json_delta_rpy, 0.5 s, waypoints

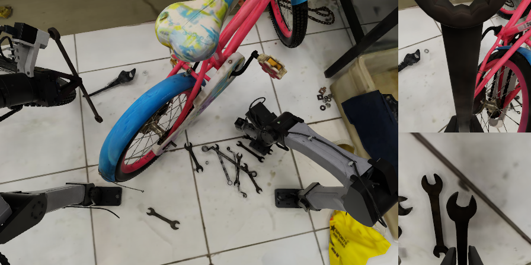R 204 -222 52, -1 -1 -100, 83 -56 -1, 14. L 282 292 407, 50 -52 -70, -33 -85 40, 13. Camera 64 10 881, 21 -1 -98, 1 -100 1

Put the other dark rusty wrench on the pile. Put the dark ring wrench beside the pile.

{"right": {"position": {"x": 6.0, "y": -6.9, "z": -37.1}, "rotation": {"roll": -0.8, "pitch": -0.2, "yaw": 1.0}, "grip": 0.00}, "left": {"position": {"x": -2.8, "y": -21.8, "z": 91.0}, "rotation": {"roll": -18.3, "pitch": -4.8, "yaw": 6.7}, "grip": 0.00}}
